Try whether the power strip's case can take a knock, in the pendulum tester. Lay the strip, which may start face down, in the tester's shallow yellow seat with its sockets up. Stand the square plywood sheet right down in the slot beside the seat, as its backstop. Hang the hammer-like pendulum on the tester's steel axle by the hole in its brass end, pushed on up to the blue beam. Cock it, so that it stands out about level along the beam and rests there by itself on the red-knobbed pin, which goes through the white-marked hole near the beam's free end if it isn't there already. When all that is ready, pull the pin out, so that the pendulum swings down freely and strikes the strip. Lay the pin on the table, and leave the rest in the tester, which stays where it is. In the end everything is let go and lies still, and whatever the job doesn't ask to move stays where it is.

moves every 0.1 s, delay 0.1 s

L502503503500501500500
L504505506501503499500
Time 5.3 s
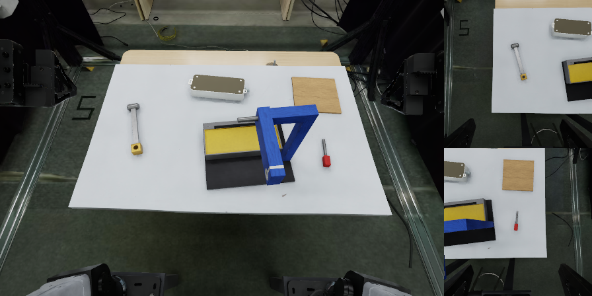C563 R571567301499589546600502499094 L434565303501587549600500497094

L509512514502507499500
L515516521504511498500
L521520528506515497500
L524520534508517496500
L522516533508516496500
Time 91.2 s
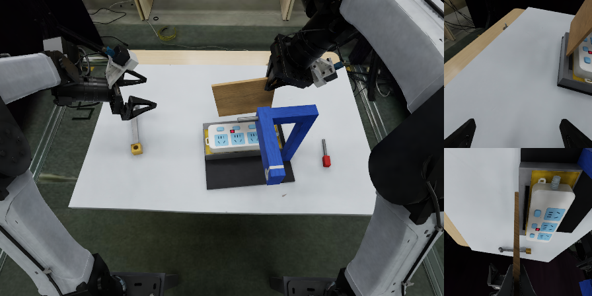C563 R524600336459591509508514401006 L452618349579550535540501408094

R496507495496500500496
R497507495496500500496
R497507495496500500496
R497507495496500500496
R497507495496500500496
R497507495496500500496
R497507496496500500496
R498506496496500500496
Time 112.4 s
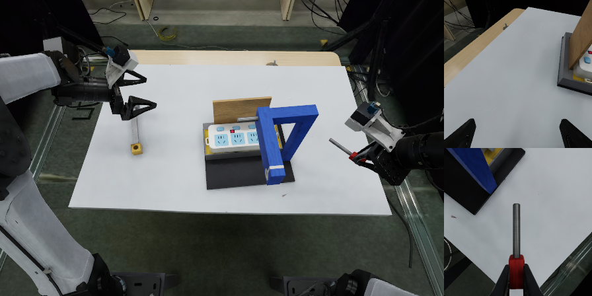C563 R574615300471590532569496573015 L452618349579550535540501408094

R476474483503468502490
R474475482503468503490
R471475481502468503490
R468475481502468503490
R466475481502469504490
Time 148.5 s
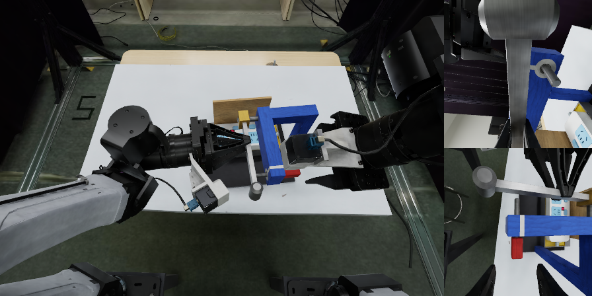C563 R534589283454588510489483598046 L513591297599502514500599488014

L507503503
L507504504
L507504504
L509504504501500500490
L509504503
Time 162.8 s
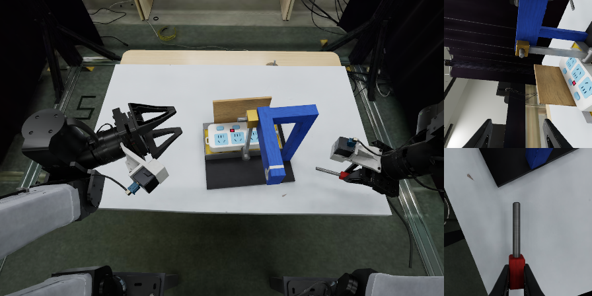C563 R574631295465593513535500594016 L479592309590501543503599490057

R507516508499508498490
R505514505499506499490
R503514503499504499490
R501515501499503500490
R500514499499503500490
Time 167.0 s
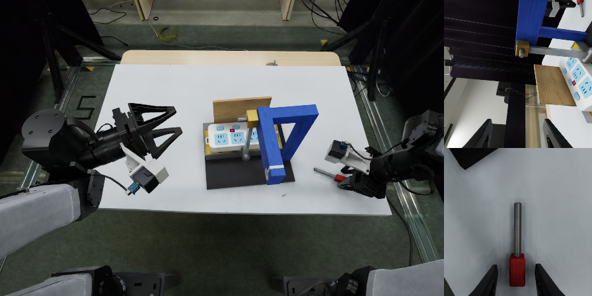C563 R576641297467594513543502590042 L479592309590501543503599490057

R503450507506500499500
R502442508508500499500
R500439507509499501500
R499444505509499502500
R498450504508499503500
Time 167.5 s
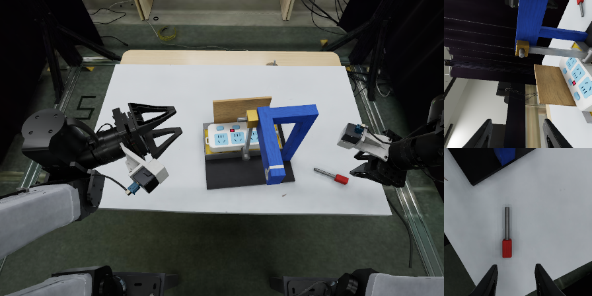C563 R578625300470593521543493590042 L479592309590501543503599490057

R496461502507498503500
R495469502506498503500
R496479501505498502500
R497484501504498501500
R498486502504498501500
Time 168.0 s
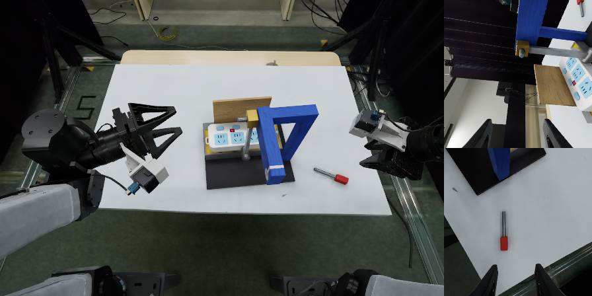C563 R578615301469592525544491589042 L479592309590501543503599490057

R498486503505498500500
R499486504505498500500
R499486504505498500500
R499486504505498500500
R499487504505498500500
R499486504505498500500
R500486504505498500500
R499486504505498500500
R500486505505498500500
R500487505505498500500
R500487504505498500500
R499487504505498500500
R499487504505498500500
R499487504505498500500
R499487504505498500500
R499487504505498500500
R500489504504499500500
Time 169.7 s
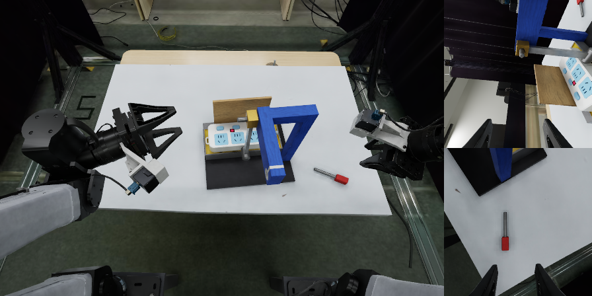C563 R578614301468591525544490590042 L479592309590501543503599490057

R500493502503499500500
R500497501
hold
hold
hold
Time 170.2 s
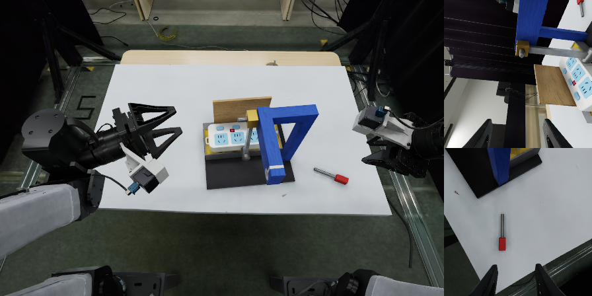C563 R578612302468590528543487590042 L479592309590501543503599490057

hold
hold
hold
hold
hold
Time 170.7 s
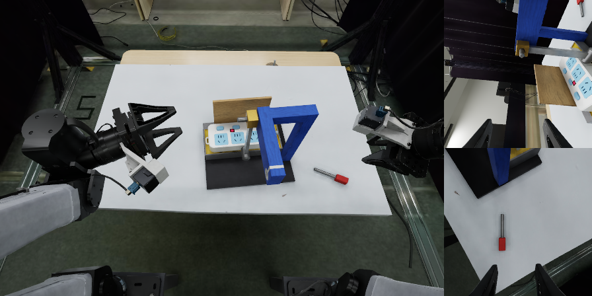C563 R578612302468590528543487590042 L479592309590501543503599490057

hold
hold
hold
hold
hold
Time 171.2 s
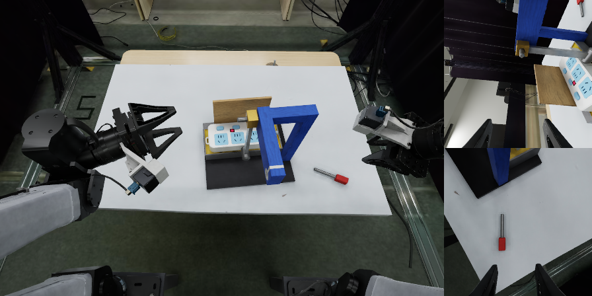C563 R578612302468590528543487590042 L479592309590501543503599490057

done
